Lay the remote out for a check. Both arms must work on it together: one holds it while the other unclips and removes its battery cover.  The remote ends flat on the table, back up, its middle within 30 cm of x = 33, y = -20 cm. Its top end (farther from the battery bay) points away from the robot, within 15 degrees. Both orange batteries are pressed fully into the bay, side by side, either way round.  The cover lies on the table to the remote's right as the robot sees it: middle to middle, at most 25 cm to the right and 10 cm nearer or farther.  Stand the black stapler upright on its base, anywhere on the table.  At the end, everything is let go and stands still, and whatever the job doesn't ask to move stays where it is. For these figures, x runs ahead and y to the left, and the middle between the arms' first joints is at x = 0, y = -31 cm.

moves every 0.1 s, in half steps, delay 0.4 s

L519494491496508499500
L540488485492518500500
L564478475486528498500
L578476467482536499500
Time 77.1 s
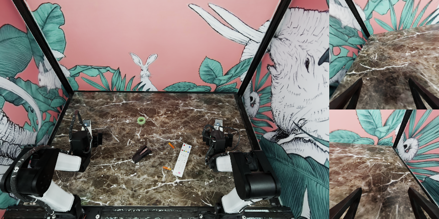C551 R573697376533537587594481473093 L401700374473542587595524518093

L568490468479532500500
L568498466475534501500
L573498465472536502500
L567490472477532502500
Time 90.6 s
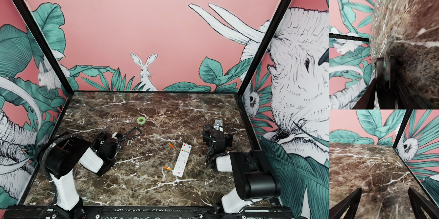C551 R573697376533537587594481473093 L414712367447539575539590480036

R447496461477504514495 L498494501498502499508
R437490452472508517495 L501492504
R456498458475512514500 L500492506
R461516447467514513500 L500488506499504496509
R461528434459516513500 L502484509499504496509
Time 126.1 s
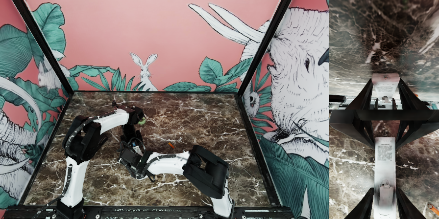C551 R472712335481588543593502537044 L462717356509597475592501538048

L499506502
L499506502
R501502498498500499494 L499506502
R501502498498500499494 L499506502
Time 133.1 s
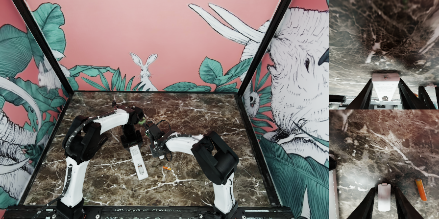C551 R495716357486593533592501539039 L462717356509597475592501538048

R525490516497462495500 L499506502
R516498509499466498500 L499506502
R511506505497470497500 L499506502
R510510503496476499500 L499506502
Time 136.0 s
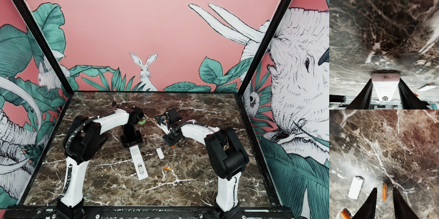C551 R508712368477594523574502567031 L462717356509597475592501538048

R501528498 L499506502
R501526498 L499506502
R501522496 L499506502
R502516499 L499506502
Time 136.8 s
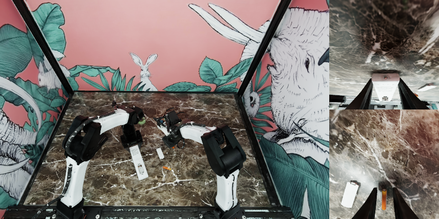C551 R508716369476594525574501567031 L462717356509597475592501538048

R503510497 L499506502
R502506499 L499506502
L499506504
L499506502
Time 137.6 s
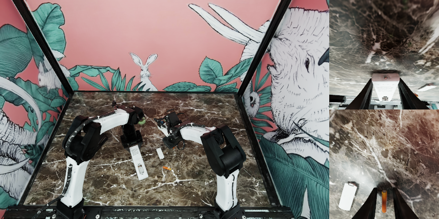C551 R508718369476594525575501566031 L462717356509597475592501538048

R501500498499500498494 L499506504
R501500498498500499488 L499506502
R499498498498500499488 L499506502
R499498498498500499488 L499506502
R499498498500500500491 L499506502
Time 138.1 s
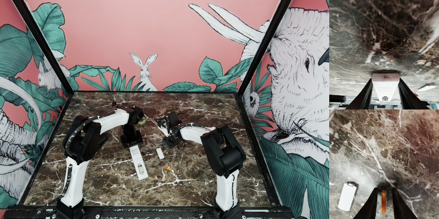C551 R508718369476594526575501566025 L462717356509597475592501538048

R498498499500500500493 L499506502
R498498499500500500494 L499506502
R498498499500500500495 L499506502
R498498499500500500495 L499506502
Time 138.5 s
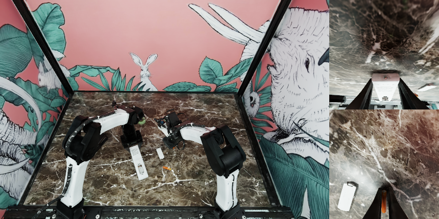C551 R508718369477594525575501566009 L462717356509597475592501538048

R498478499504500501504 L499506502
R498458499509500505500 L499506504
R485436487514504508500 L499506504
R469414476521510514500 L499506502
R451418461521514514500 L499506502
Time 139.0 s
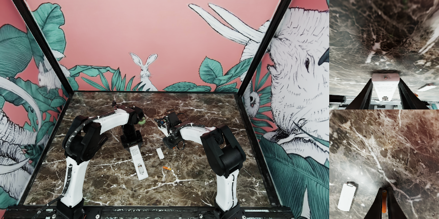C551 R508718369477594526575500566009 L462717356509597475592501538048

R441436453518518516500 L499506502
R440456455514524515500 L499506504
R442470456513528514500 L499506502
R440470462516530515500 L499506502
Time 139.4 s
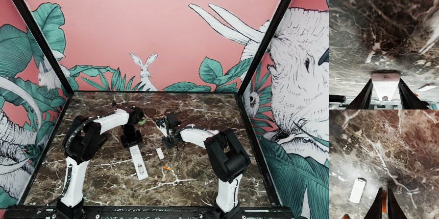C551 R504709364474591531576500565009 L462717356509597475592501538048

R439466466518530516500 L499506502
R439472467520532518500 L499506502
R438478469519532520500 L499506502
R443484475519532520500 L499506504
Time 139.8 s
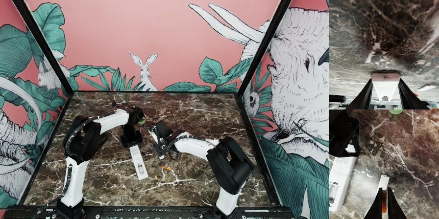C551 R493707353474590535580500560009 L462717356509597475592501538048

R462488489516526517500 L499506502
R468496497514524515500 L499506502
R473502500514522510500 L499506502
R472504496512520510500 L499506502
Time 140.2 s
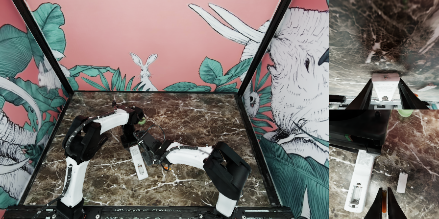C551 R482705344473587542585501552009 L462717356509597475592501538048

R472500496512516510500 L499506502
R474492503513516512500 L499506504
R474488509513514512500 L499506502
R476486510511512512500 L499506502
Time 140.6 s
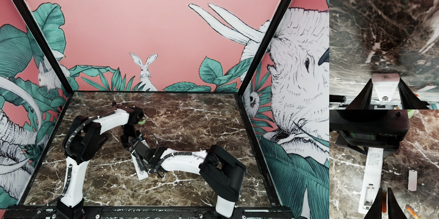C551 R478707339475585547589501546009 L462717356509597475592501538048

R476486512511510512500 L499506502
R474484511511510512500 L499506504
R470484510511510512500 L499506502
R473482513511508512500 L499506502
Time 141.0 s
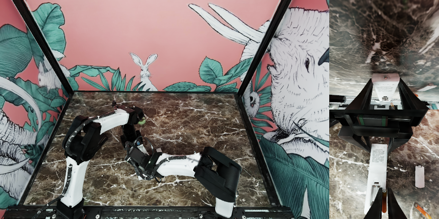C551 R476709337476584549591501542009 L462717356509597475592501538048

R480480517512506510500 L499506502
R486480519510506509500 L499506504
R486480519510506509500 L499506502
R486480519510504509500 L499506502
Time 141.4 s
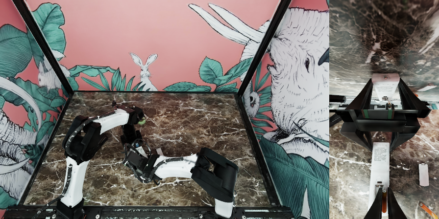C551 R474710335476583550592502540009 L462717356509597475592501538048

R486480519510504509500 L499506502
R487482517508504507500 L499506502
R490486514507502506500 L499506504
R493490508 L499506502
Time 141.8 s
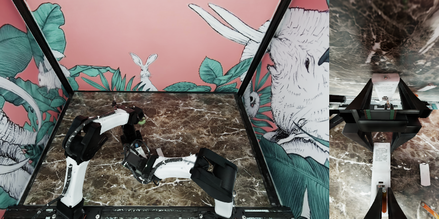C551 R474709336476583551592502539009 L462717356509597475592501538048

R499498504 L499506502
L499506502
R504502499 L499506504
R504504499 L499506502
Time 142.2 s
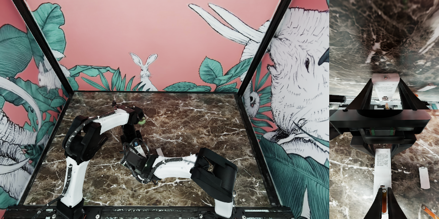C551 R472707338474580555593504538009 L462717356509597475592501538048

R504504499 L499506502
R504504499 L499506502
R504504499 L499506502
R504504499 L499506502
R504504499 L499506502
R503502497 L499506502
R504508499 L499506504
R506512502497500495500 L499506502
R507518504497502495500 L499506502
R505520504498500493500 L499506502
R503520503497500495500 L499506502
R503518503497500495500 L499506502
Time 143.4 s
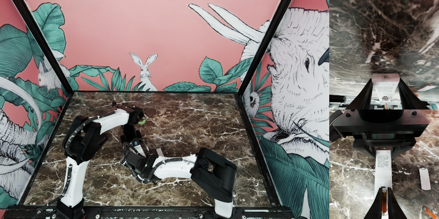C551 R472707338474580555593504538009 L462717356509597475592501538048

R501518504 L499506502
R499520504497500495500 L499506502
R499520502497500495500 L499506502
R499516502497500495500 L499506504
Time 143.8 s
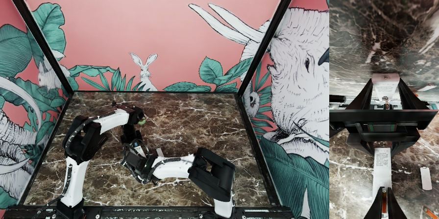C551 R472709338476580554593503538009 L462717356509597475592501538048

R499508502 L499506504
R499504502 L499506502
R499504502 L499506502
R499504502 L499506502
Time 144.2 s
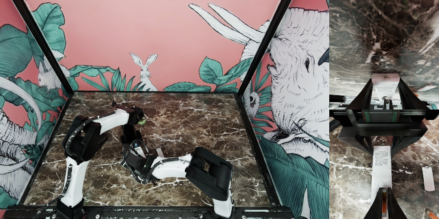C551 R472712338477581554593502537009 L462717356509597475592501538048

R499504502 L499506504
L499506502
L499506502
L499506502
L499506502
L499506504
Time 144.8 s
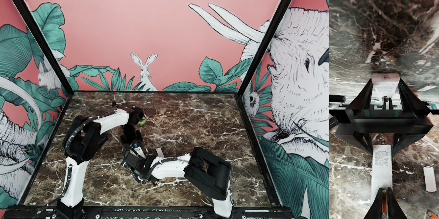C551 R472712338477581553593501537009 L462717356509597475592501538048

L499506504
L499506502
R500502494 L499506502
R499502489499498498500 L499506504
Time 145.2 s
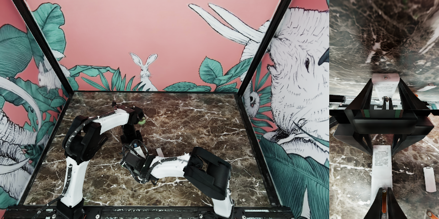C551 R472712338478582553593501537009 L462717356509597475592501538048

R499502489 L499506504
R500502492 L499506502
R502502494498498499514 L499506502
R502502494500498500506 L499506502
R502502494 L499506502
R500502494 L499506504
R502502494 L499506502
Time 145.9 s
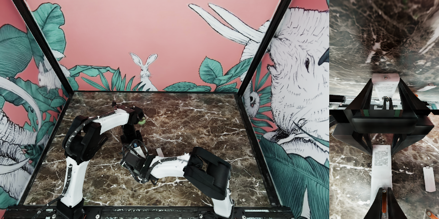C551 R472712338478582553593501537012 L462717356509597475592501538048

R502502494 L499506504
R501502496 L499506502
R499486498499500504500 L499506502
R498472499 L499506504
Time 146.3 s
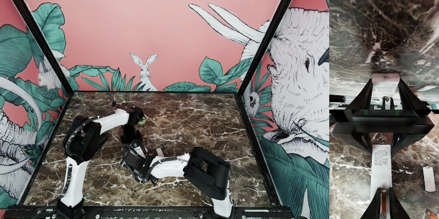C551 R472712338478582553593500537015 L462717356509597475592501538048

R498472506495500503500 L499506504
R497472512489500501500 L499506502
R491470518487502502500 L499506502
R489472522485502500500 L499506504
R492480521484502497500 L499506504
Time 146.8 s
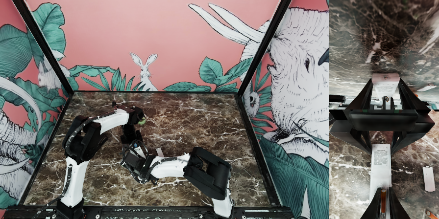C551 R473713337479583552593500538015 L462717356509597475592501538048

R497492510487500496500 L499506504
R502504501489500495500 L499506502
R505506497491500495500 L499506504
R502504501494500498500 L499506504
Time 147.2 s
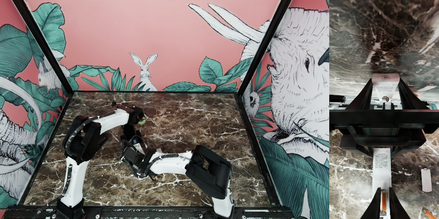C551 R471708340478585549593503537015 L462717356509597475592501538048

L499506504
R496498505 L499506502
R496498505 L499506502
R497498503 L499506502
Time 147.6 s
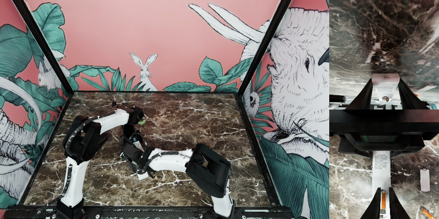C551 R472709340480587545593502537015 L462717356509597475592501538048

L499506504
L499506502
L499506502
L499506504
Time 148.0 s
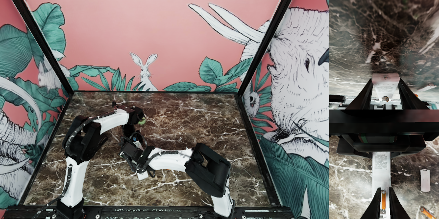C551 R471709340480587544593503537015 L462717356509597475592501538048

L499506504
R499504502501500498500 L499506502
R497510503 L499506502
R497516503499500496492 L499506504
R499518504499500496492 L499506504
R499510504 L499506502
R501502502 L499506502
L499506504
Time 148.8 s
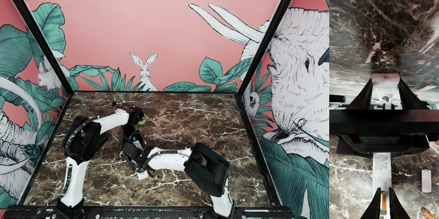C551 R471710340481588544593502537010 L462717356509597475592501538048

L499506504
L499506504
L499506502
L499506502
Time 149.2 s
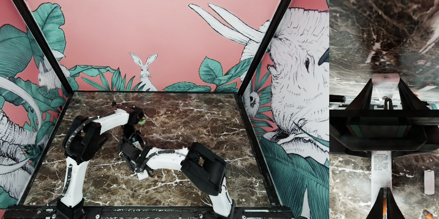C551 R471712341482588543593501537005 L462717356509597475592501538048

L499506502
L499506504
L499506504
L499506502
L499506502
L499506502
R500498500 L499506502
R501498496 L499506504
R502500494500498500500 L499506504
R503500490 L499506504
R506502487499496498500 L499506502
R506502485 L499506502
R509504484 L499506502
R512504481 L499506504
R513504477499496498500 L499506504
R511502476 L499506502
R510502472499494498500 L499506502
R509506469497494495500 L499506504
R508508471497494495500 L499506504
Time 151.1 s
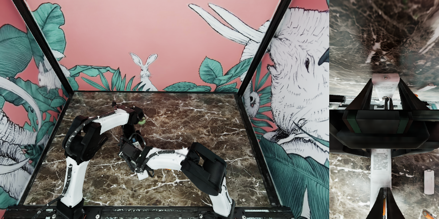C551 R472712340483589543593500537005 L462717356509597475592501538048

R508508473497494495500 L499506504
R509508476497496497500 L499506504
R511510476497496497500 L499506504
R512512474497496495500 L499506502
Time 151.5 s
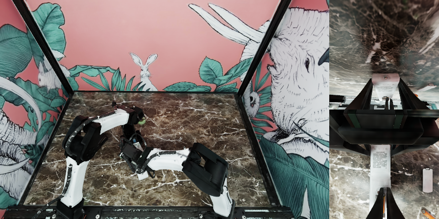C551 R472712339482588543592500538005 L462717356509597475592501538048

R512516472495496494500 L499506504
R512518472496496493500 L499506504
R514520475494496492500 L499506502
R513518477494496492500 L499506502
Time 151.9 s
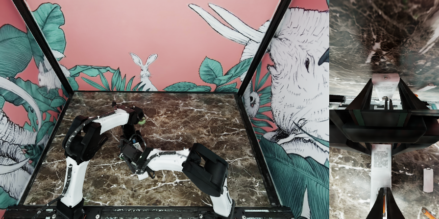C551 R472712339482588544592500539005 L462717356509597475592501538048

R509514482495498494500 L499506502
R506512487 L499506502
R506512487 L499506504
R506512487 L499506502
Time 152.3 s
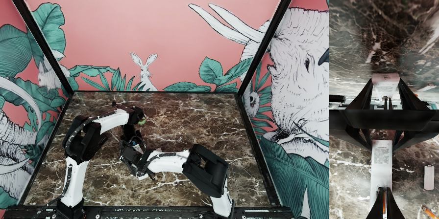C551 R473713337483589543592498540005 L462717356509597475592501538048

R506512487 L499506502
R506512487 L499506502
R505510489 L499506502
R505510489 L499506502
R505510489 L499506504
R507510490 L499506504
R505510491 L499506504
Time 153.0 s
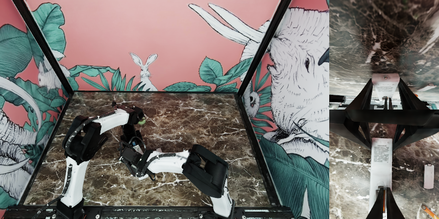C551 R473713337483589543592498540005 L462717356509597475592501538048

R505510491 L499506502
R507510492 L499506502
R506510493 L499506502
R506508493 L499506502
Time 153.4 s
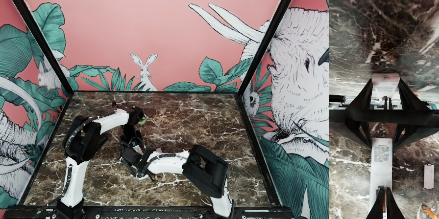C551 R473713336483588543592498540005 L462717356509597475592501538048

R506508493 L499506504
R506508493 L499506504
R506508493 L499506504
R506508493 L499506504
R506508495 L499506502
R504508495 L499506502
R503506497 L499506502
R503506497 L499506502
R503506497 L499506504
R504504501 L499506502
R503504503 L499506502
R503504503 L499506502
R503504503 L499506504
R503502503 L499506502
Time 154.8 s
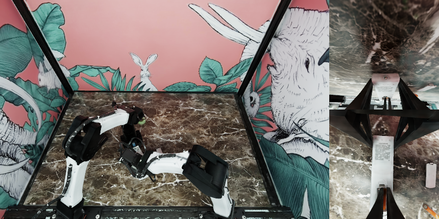C551 R473713335483589542591498541005 L462717356509597475592501538048

R503502503 L499506502
R503502503 L499506504
R503502503 L499506504
R503502503 L499506502
R503502503 L499506502
R502486501501500502500 L499506504
R500470500504500507500 L499506504
R511454499505494512500 L499506504
R519440499506488514500 L499506502
R535438502507474512511 L499506502504504501490
R546436515514464510511 L499506504504506501490
R557438527518456509515 L497506503506508502490
R544436536519452514508 L497506503506510502490
R542440535521448514511 L494506505506510502490
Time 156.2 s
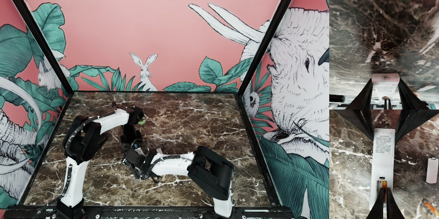C551 R476712330478591536588503547009 L462717356510596475591501540048

R523434536523444521507 L494506505506510502490
R512434537525442528500 L494506505506508502490
R509436540528440531500 L494506505506508502490
R504442545528442531500 L494506505506508502490
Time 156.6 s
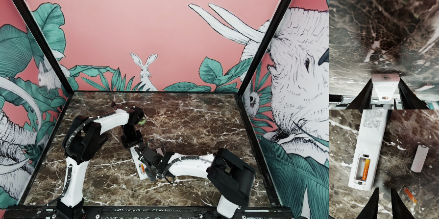C551 R494714328478594526578501563026 L463717356510596475591501541048

R493444546531446530500 L494506505506508502490
R483444549533454530500 L494506505506508502490
R471440550533466528500 L494506505506508502490
R470440554536472527500 L494506505506508502490
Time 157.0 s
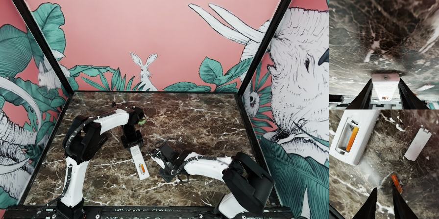C551 R506715326471595515561506579030 L463717356510596475592501540048

R471440558536476527500 L494506505506508502490
R477444558534480527500 L494506505506508502490
R476446560534482525500 L494506505506508502490
R474444559534482525500 L494506505506508502490
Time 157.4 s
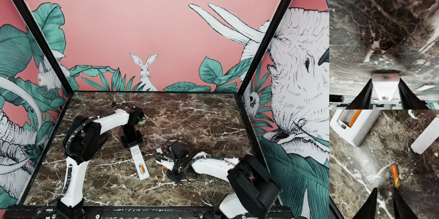C551 R509716324466594507545510589030 L463717356510596475592501540048

R474446559533482522500 L494506505506508502490
R478446560533484522500 L494506505506508502490
R477446558533486522500 L494506505506508502490
R473448557532490520500 L494506505506508502490
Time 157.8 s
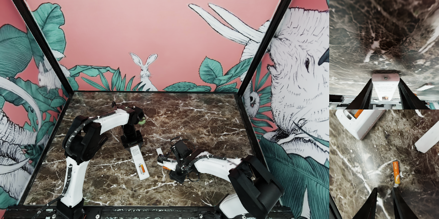C551 R512717324463593504538511592030 L463717356510596475592501540048

R469448556530494519500 L494506505506508502490
R469446558530496519500 L494506505506508502490
R469446558530498519500 L494506505506508502490
R471446558530500517500 L494506505506506502490
